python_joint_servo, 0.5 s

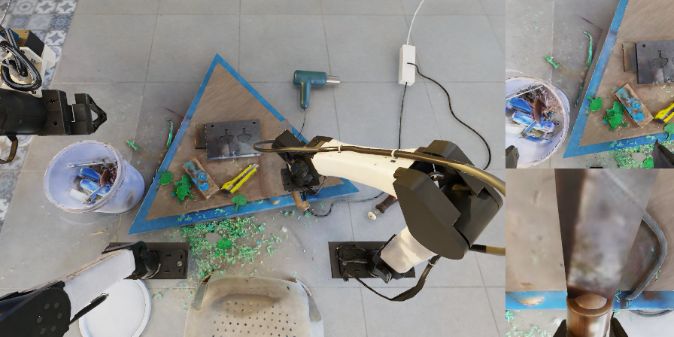R joints 41 110 58 -41 0 32, 226 -111 56, -3 -2 -100, 17 -99 1, 25. L joints 13 78 99 -85 7 11, 274 354 392, 47 -1 -88, 1 -100 2, 92. Camera 53 28 755, 31 -1 -95, -1 -100 0
right.servo_j([0.711, 1.914, 1.017, -0.713, 0.005, 0.551])
right.gripper.move(0.025)
left.servo_j([0.232, 1.355, 1.725, -1.479, 0.126, 0.190])
left.gripper.move(0.092)

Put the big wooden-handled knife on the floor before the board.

right.servo_j([0.711, 1.875, 1.033, -0.729, 0.005, 0.550])
right.gripper.move(0.000)
